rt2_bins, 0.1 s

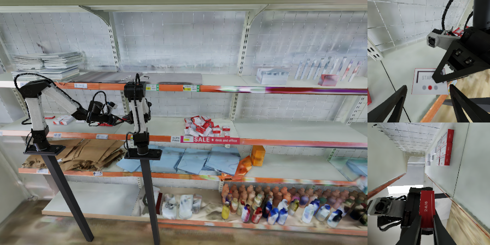R 247 -114 118, 12 97 -19, 1 -20 -98, 18. L 240 -84 112, 63 -65 -43, -66 -74 14, 78. Camera -758 -599 666, 87 6 -49, 7 -100 0

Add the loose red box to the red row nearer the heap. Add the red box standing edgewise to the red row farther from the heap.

0 128 128 128 128 128 128 255 128 128 128 128 128 128 40
